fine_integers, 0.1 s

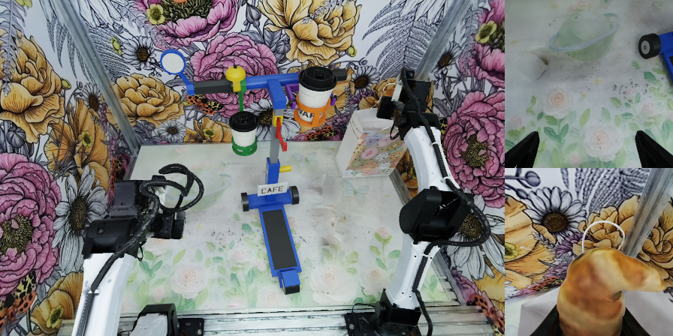R 601 -417 327, 88 -23 -42, -25 -97 0, 45. L 234 296 236, 57 -8 -82, -14 -99 0, 94. Camera -109 72 860, 64 -2 -77, -3 -100 0
60073,-41700,32748,25203,-3279,16058,4513,23399,29616,23609,29537,-2083,9265,9377

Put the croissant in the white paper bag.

60073,-41700,32748,25203,-3279,16058,8513,23412,29614,23595,29540,-2109,9273,9420
